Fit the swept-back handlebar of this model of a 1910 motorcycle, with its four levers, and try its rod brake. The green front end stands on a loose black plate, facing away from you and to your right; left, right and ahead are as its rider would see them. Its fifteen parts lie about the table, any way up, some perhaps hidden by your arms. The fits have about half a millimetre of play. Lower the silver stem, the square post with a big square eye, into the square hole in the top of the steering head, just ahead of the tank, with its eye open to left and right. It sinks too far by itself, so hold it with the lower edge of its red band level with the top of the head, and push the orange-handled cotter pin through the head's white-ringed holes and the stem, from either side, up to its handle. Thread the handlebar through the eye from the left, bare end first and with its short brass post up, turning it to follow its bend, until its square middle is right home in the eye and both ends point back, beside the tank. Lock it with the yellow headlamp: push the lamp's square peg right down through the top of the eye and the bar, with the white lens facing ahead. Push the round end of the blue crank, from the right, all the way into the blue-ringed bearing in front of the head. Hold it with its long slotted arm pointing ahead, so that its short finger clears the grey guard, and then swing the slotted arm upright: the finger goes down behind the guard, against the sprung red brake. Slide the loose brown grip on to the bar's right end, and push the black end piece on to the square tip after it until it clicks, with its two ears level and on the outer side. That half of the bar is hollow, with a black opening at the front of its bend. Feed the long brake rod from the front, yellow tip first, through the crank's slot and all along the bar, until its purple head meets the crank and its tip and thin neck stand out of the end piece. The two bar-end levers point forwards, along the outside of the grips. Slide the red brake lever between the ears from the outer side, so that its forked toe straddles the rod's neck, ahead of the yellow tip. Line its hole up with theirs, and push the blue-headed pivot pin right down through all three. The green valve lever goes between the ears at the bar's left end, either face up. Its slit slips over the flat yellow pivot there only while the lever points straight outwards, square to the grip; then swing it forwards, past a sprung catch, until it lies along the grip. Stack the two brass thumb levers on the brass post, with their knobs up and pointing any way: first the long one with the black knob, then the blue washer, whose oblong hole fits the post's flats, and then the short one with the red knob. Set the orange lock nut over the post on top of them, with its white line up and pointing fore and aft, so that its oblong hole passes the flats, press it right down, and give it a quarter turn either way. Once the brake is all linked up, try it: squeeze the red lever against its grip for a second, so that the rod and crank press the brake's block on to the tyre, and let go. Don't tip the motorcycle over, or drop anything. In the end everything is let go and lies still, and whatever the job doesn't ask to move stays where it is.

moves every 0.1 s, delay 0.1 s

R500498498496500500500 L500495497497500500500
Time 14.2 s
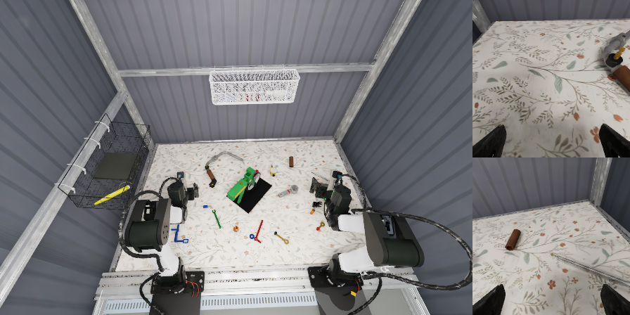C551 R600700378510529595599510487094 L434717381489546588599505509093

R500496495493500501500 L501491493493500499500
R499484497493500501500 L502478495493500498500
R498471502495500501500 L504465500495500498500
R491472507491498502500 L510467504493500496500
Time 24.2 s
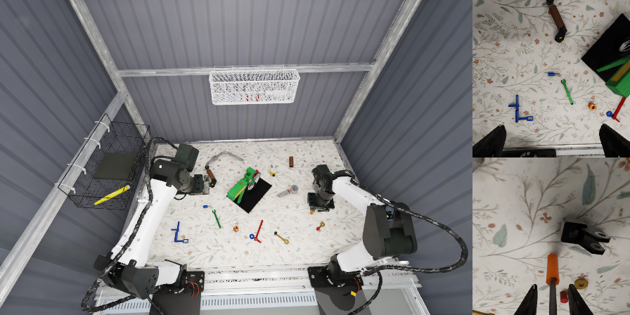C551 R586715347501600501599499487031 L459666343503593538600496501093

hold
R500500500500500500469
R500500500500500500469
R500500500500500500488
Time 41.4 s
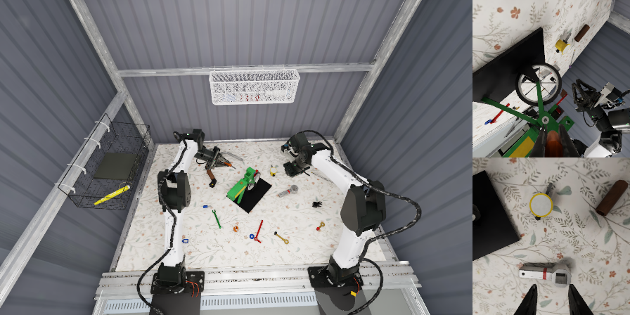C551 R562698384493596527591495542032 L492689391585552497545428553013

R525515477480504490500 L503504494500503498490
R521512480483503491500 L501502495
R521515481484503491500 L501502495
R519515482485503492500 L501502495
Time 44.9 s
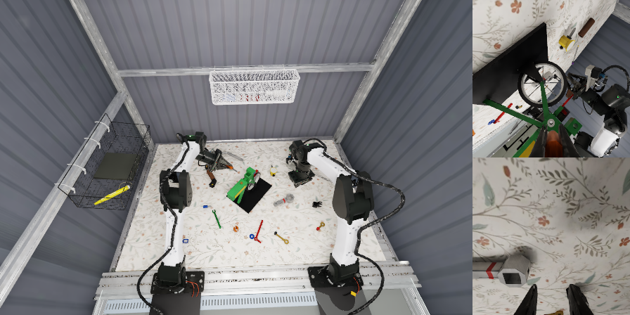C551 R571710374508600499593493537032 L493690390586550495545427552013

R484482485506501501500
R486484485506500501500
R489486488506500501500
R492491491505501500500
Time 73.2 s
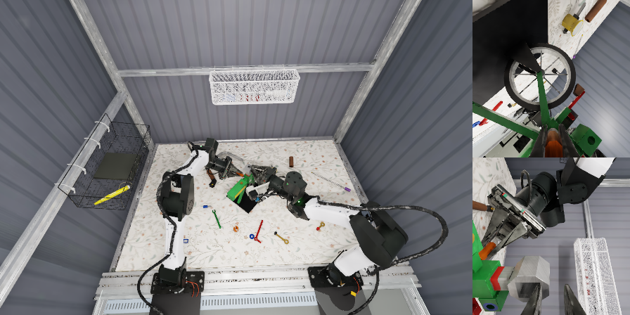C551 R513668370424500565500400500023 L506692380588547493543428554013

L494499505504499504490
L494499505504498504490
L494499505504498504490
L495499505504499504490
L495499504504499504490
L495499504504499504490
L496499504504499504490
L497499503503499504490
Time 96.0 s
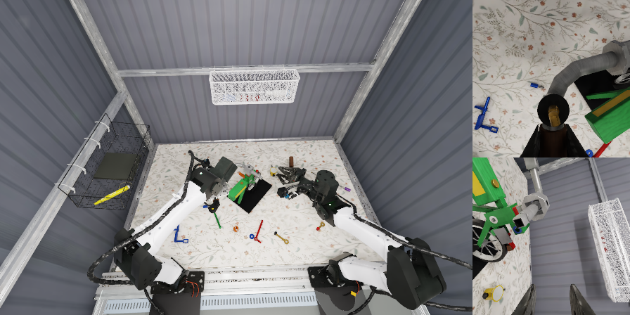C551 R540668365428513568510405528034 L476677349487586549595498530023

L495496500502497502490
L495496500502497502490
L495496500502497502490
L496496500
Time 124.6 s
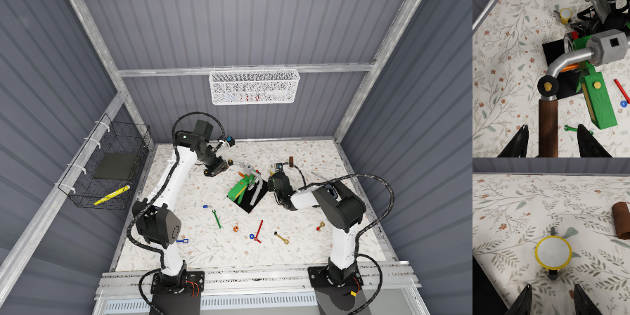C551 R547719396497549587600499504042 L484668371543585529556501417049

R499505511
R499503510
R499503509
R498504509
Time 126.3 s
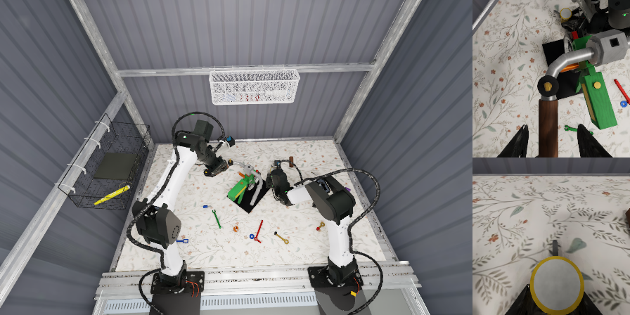C551 R546723403496549587600500504042 L484668371543585529556501417049

hold
hold
hold
R501502499
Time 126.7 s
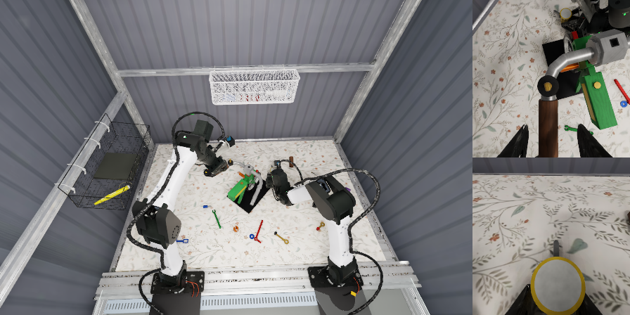C551 R546723403495549587600500505042 L484668371543585529556501417049

R502503499
R502502499
R502502499
R501503498
R501502498
R501503498500501499460
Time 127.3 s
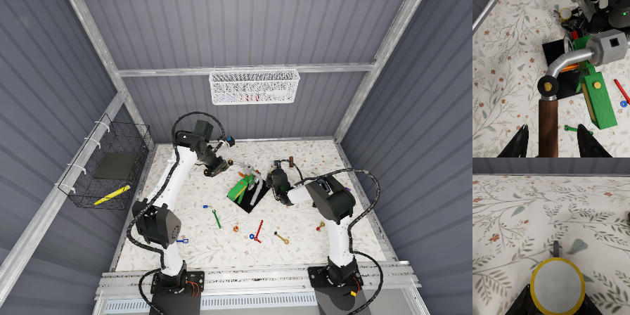C551 R546723403495548587600500506042 L484668371543585529556501417049

R501503498500501499460
R501502498500501499474
R502502498499501499474
R502502498499501499474
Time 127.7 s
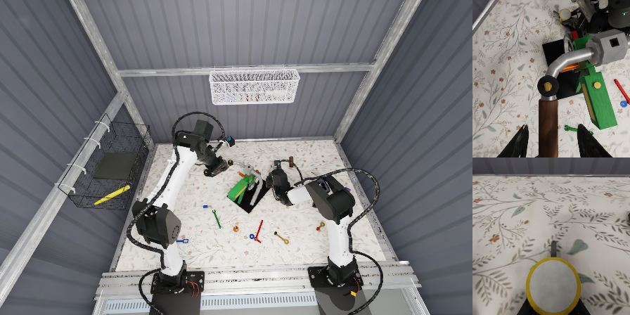C551 R546723403495548588600500505028 L484668371543585529556501417049

R501502498
R502502498
R502502498
R502502498
R501502498
R501502498
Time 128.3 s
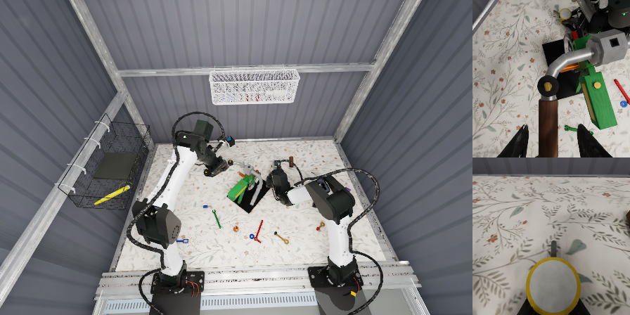C551 R546723403496548588600500505028 L484668371543585529556501417049

R501502498
R501502498
R501502498
R501502498
R501502498
R501502498
R501502499
R502498498
R503494497497501499490
R506486496498502499490
R509478497499504500490
R519474496500509501490
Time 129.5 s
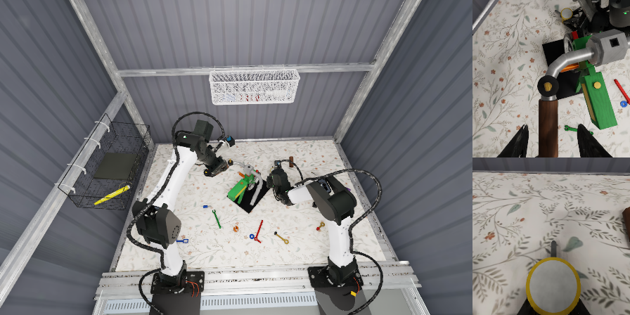C551 R548723401499551586600497503028 L484668371543585529556501417049

R528471497502513503490
R537468497504517504490
R543467498506519504490
R537469500507517504490
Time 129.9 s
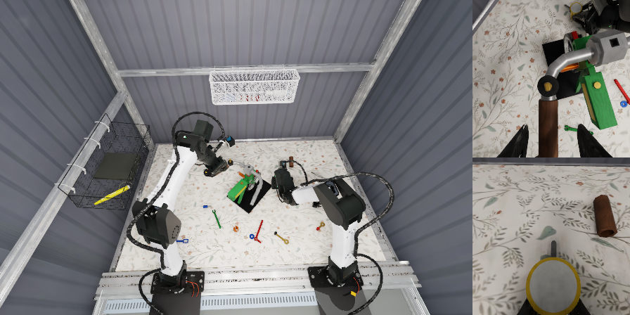C551 R558720398511555583599495491028 L484668371543585529556501417049

R536471498508518504490
R537472496509518504490
R538472495509518504490
R541472494510520504490
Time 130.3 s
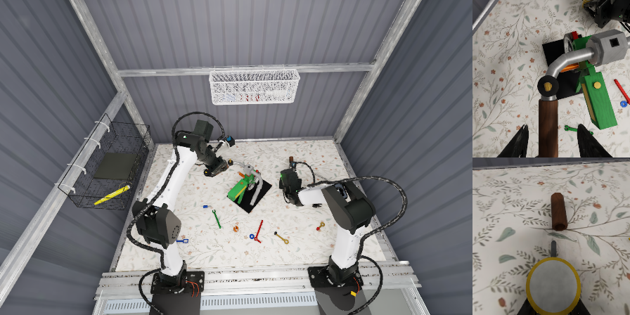C551 R570719393524555580597494475028 L484668371543585529556501417049

R542474493511521504490
R533477495510518504490
R530482495510517503490
R526484498511516503490
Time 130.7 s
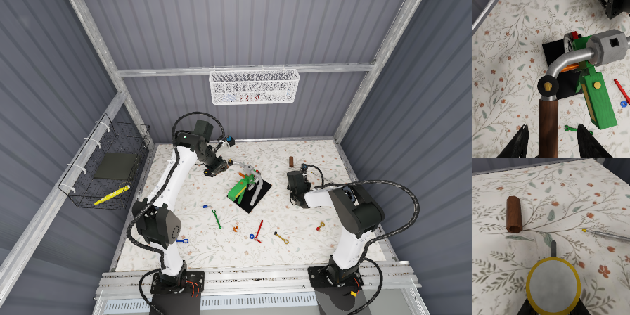C551 R581717389538553576591495458028 L484668371543585529556501417049

R520484500511513503490
R517486503511511503490
R512488505511509503490
R511491506511507503490
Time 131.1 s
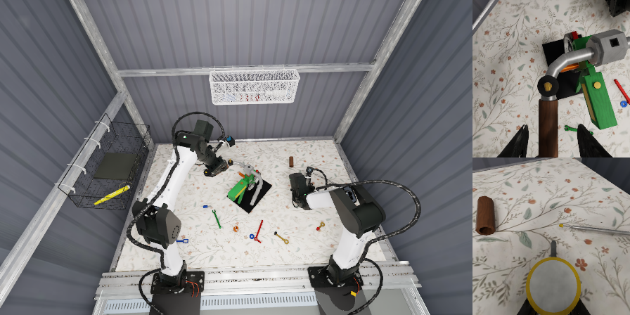C551 R587719386545551573586495450028 L484668371543585529556501417049

R508492507510506502490
R506494508508505502490
R504496509507504502490
R503497508507503502490
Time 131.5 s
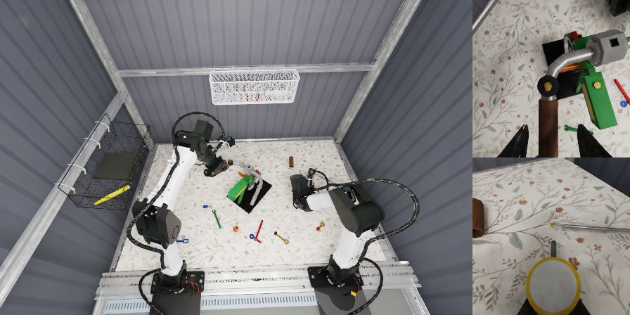C551 R589720386548550572585495447028 L484668371543585529556501417049

R503498508507503502490
R503498507506503502490
R502495509507503502490
R502492509507503502490
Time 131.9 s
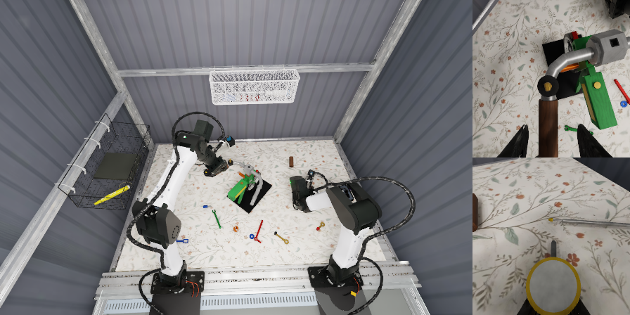C551 R589723385548551571585495447028 L484668371543585529556501417049

R502491510507503502490
R502491509507503502490
R502491509507502502490
R502491509507502502490
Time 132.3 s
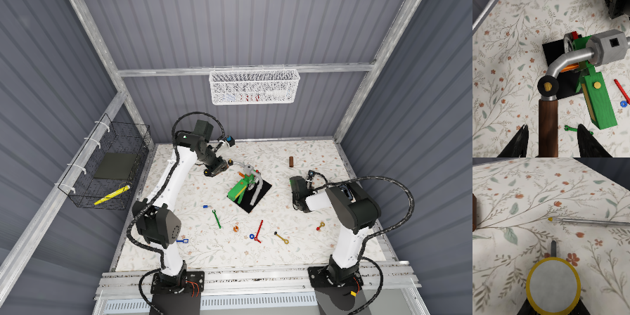C551 R589722385548550572584496446028 L484668371543585529556501417049

R501491508506502502490
R500494506504501501490
R499495505
R499497504
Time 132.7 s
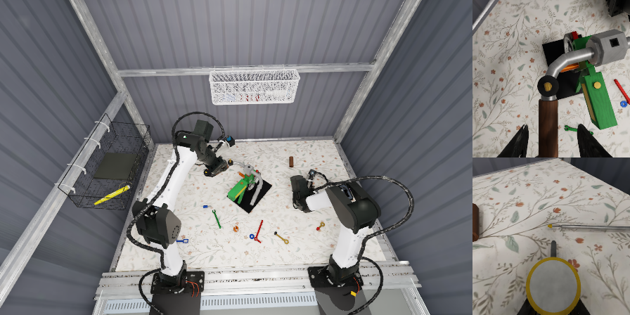C551 R590721386549548573583499445028 L484668371543585529556501417049

R499497503
R499498503
R499498503
R500498502
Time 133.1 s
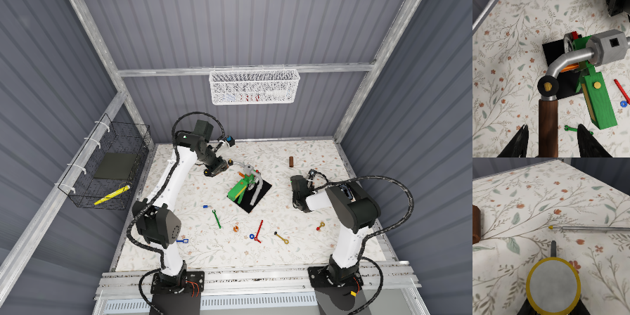C551 R589721387549547573583500445028 L484668371543585529556501417049

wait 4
R498502500
R497503500
R498504500
R498505500
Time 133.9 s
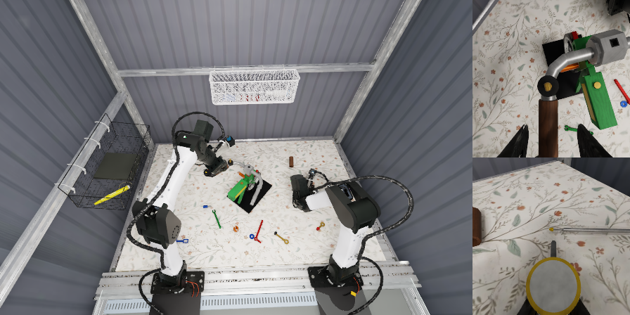C551 R590721387549547573583499445028 L484668371543585529556501417049

R498506500
R499506500
R499504500
R499502500
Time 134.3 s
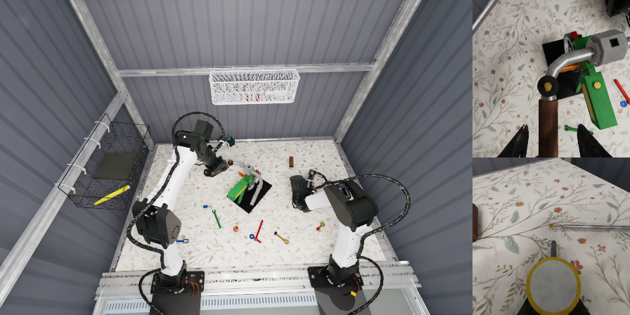C551 R590722387549547573583499445028 L484668371543585529556501417049

hold
R499502499
R499502499
R499502498
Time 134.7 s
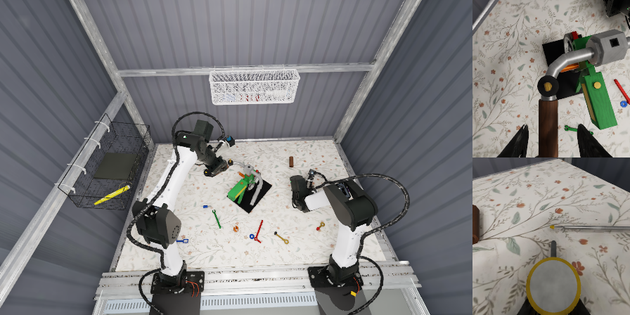C551 R589722388549547574583500445028 L484668371543585529556501417049

R499502498
R499502498
R500502498
R500502498
R500502498
R500502498
R501502499
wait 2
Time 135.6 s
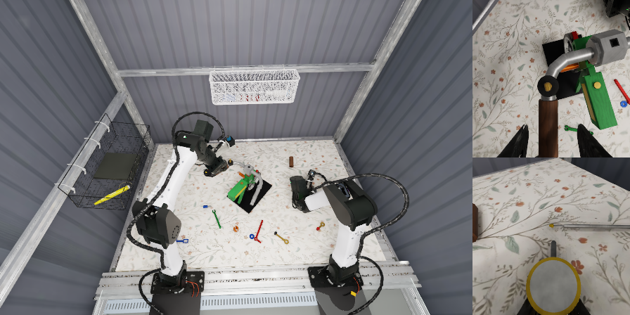C551 R590723387549547573583500445028 L484668371543585529556501417049

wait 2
R499500500500500500520
R499500500500500500520
R500500500500500500518
hold
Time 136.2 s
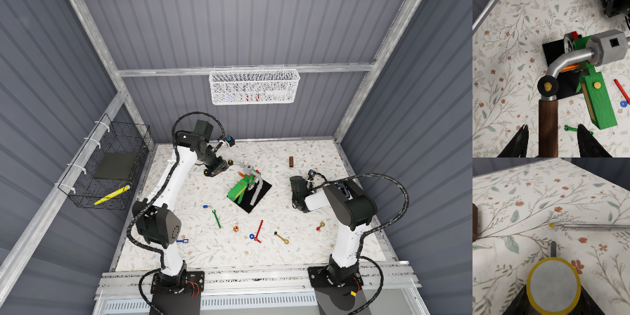C551 R590723387549547573583500445046 L484668371543585529556501417049

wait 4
R498498495
R496496490499502500500
R495494487
R493490486
R493488485
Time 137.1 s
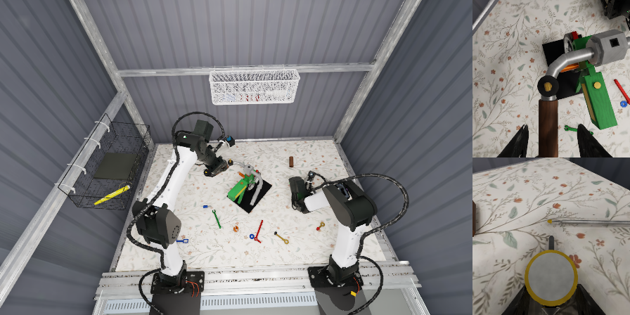C551 R588723385550548572583498444046 L484668371543585529556501417049

R494487485
R493487485499500500500
R491489484497499500500
R491487486495499500500
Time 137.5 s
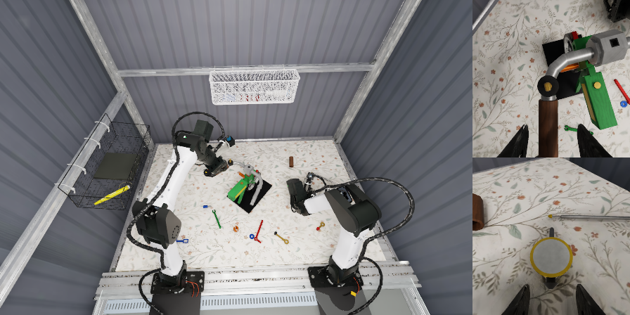C551 R586721381549549572584497445046 L484668371543585529556501417049

R491487488494498500500
R491485489491497501500
R489481492489496501500
R485478497487495503500
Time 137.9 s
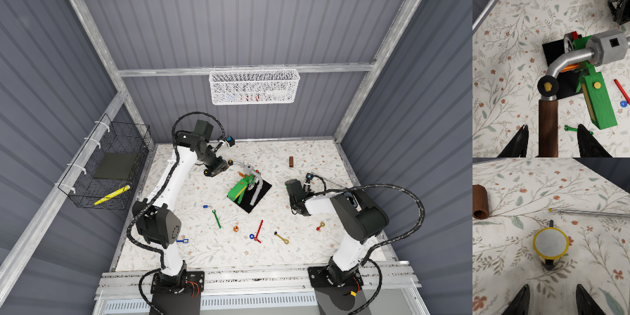C551 R584718378548553569585492447046 L484668371543585529556501417049

R483478499484493505500
R486482504480493507500
R490485507477493508500
R497488513474495510500
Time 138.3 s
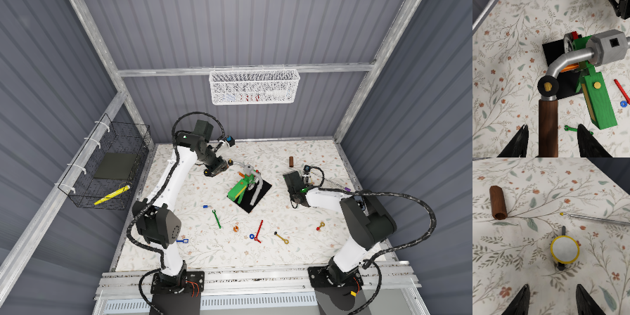C551 R579710382542564565588490453046 L484668371543585529556501417049

R505494516472497511500
R510502514469497512500
R511507508468497513500
R513504502468497515500
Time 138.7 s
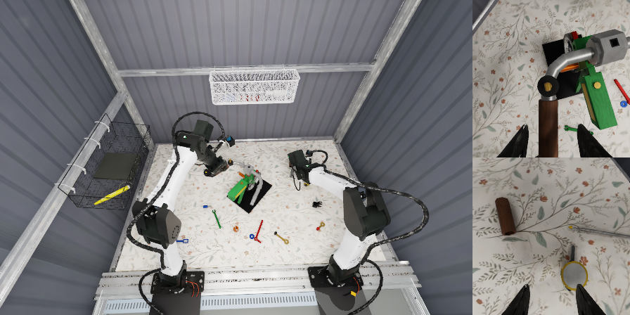C551 R583706393535580549588490454046 L484668371543585529556501417049

R513500499470498517500
R514498494472499519500
R514496489473500521500
R514496485475501521500
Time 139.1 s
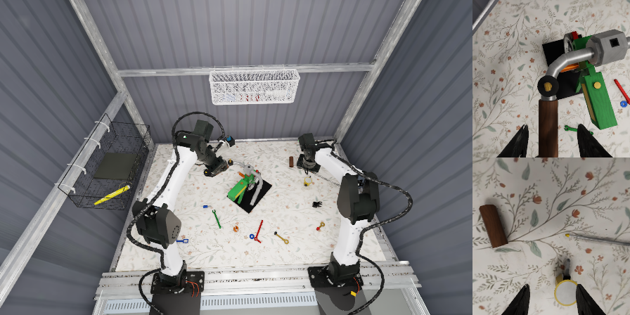C551 R590704400523592531588494453046 L484668371543585529556501417049

R514495484476503522500
R510497482479505519485
R506498481482507517485
R495506478484506514491
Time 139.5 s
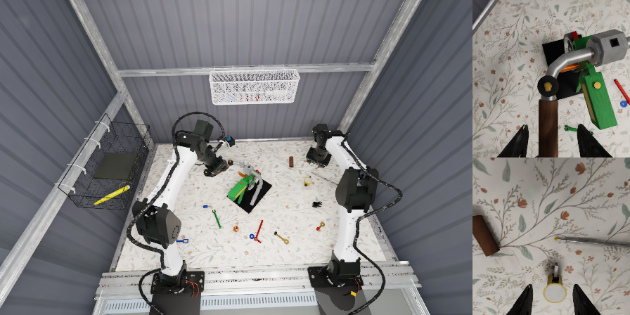C551 R598703402510598516585500448032 L484668371543585529556501417049

R488509478486505511500
R485511481488504508500
R487509484491503507500
R490507487493503505500
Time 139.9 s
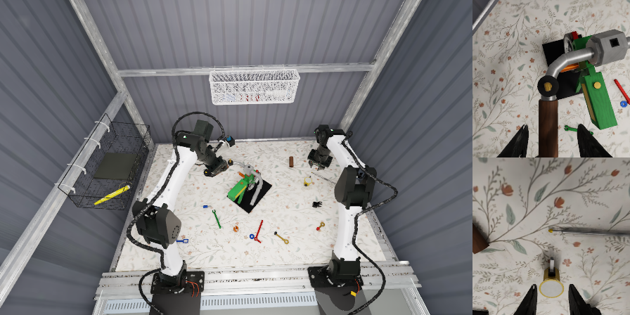C551 R598707399505600507583499444032 L484668371543585529556501417049

R492506487494502505500
R492508486493502505500
R492510485493501505500
R492509487493501504500
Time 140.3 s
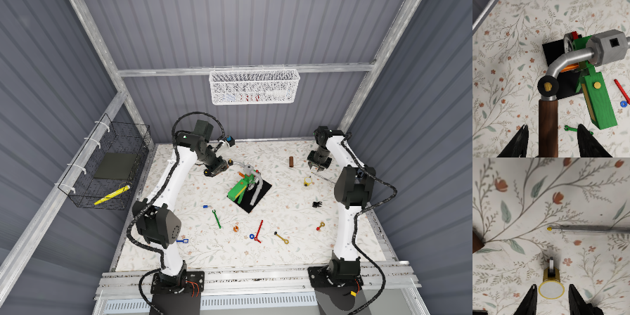C551 R597708398504600505582499443032 L484668371543585529556501417049

R493507488494501504500
R493504489495501504500
R493503489495501504500
R493503489495501504500
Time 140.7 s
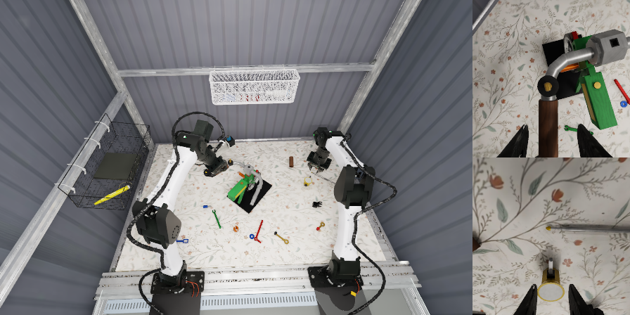C551 R597710397504600504582499443032 L484668371543585529556501417049

R493502489495501504500
R494502490495501503500
R495502491496501503500
R497501493497500502500
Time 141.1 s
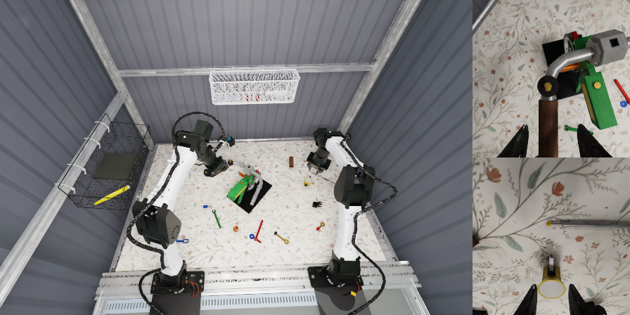C551 R596710396502600502582500443032 L484668371543585529556501417049

R498501496
hold
hold
hold
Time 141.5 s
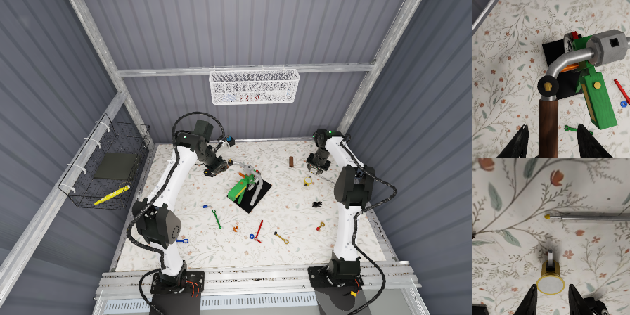C551 R596710395500600500582499442032 L484668371543585529556501417049

hold
R500505503
R499511506502498500500
R499516506
R499520505
R499515506502498500500
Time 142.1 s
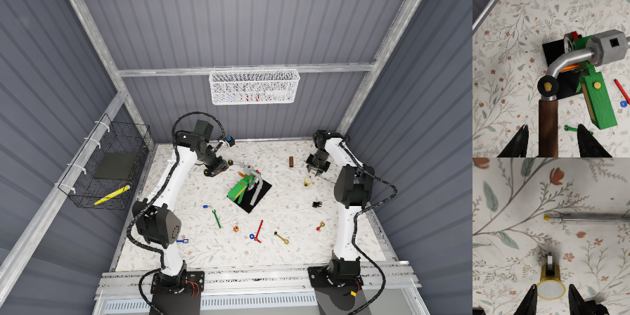C551 R596714394500600499582499442032 L484668371543585529556501417049

R499512507503498500500
R499511507503498500500
R499511505
R499510504
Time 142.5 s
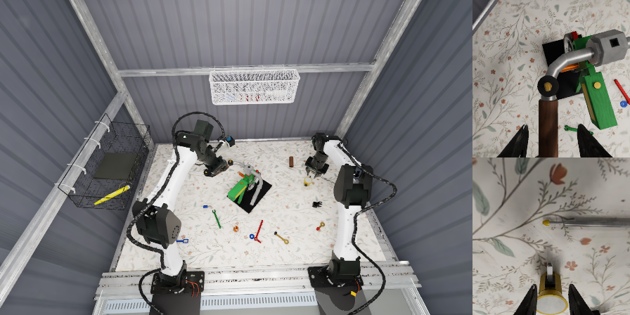C551 R595717394500600499582499443032 L484668371543585529556501417049

R499510504
R499508504
R499506505502498500500
R499504505
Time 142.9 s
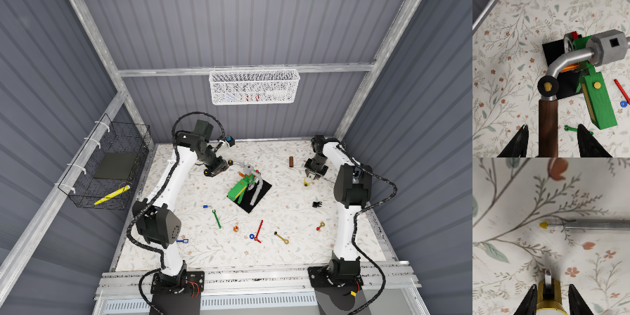C551 R595720394500600499582499443032 L484668371543585529556501417049

R499504504
R499504504
R499503503
R499502504
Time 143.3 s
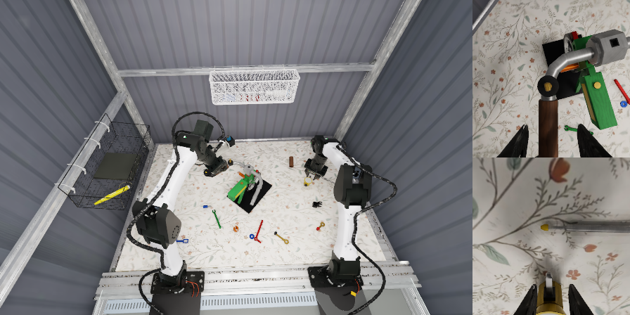C551 R595720394500600500582499443032 L484668371543585529556501417049

R499502503
R499502503
R499502503
R499502502
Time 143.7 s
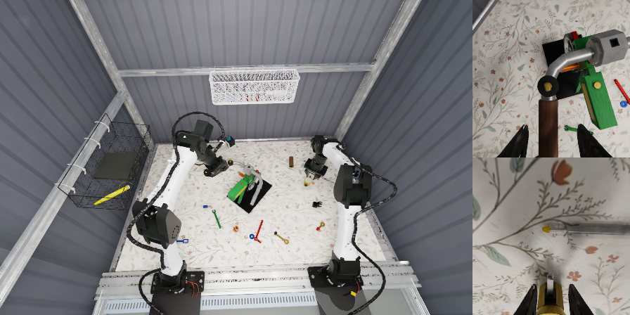C551 R595721395500600500582500443032 L484668371543585529556501417049

hold
hold
hold
hold
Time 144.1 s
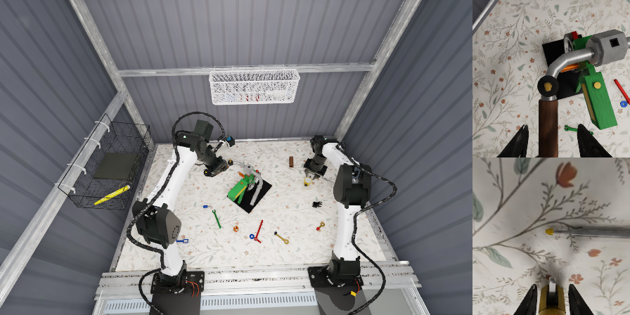C551 R595721395500600501583500444032 L484668371543585529556501417049

hold
R500499499499500500469
R500500499499500500469
R500499499499500500488
hold
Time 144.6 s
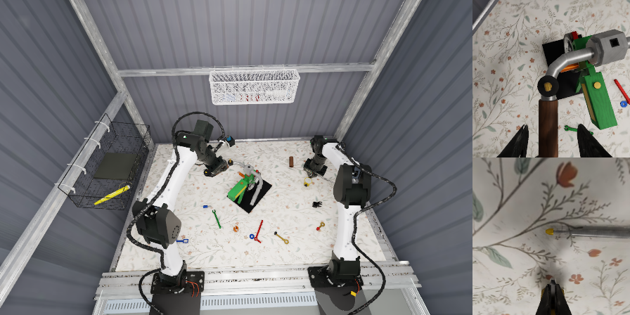C551 R595721395500600501583500444006 L484668371543585529556501417049

hold
hold
hold
hold
hold
